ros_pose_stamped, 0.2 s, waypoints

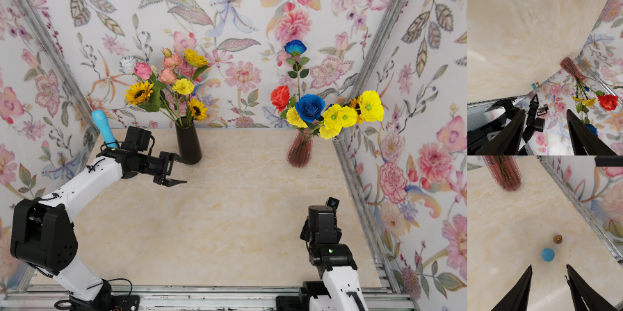R 212 -354 105, 63 -31 -71, -44 -90 1, 54. L 362 83 193, 20 -79 -59, 80 -21 56, 59. Camera -136 -82 870, 65 1 -76, 0 -100 0
right_pose: {position: {x: 0.2123, y: -0.3544, z: 0.1045}, orientation: {x: 0.903, y: -0.206, z: 0.367, w: 0.091}}
right_gripper: {position: 0.0540}
left_pose: {position: {x: 0.3619, y: 0.0826, z: 0.1928}, orientation: {x: 0.769, y: 0.448, z: -0.126, w: 0.438}}
left_gripper: {position: 0.0592}

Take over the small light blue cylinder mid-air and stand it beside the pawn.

finished: true
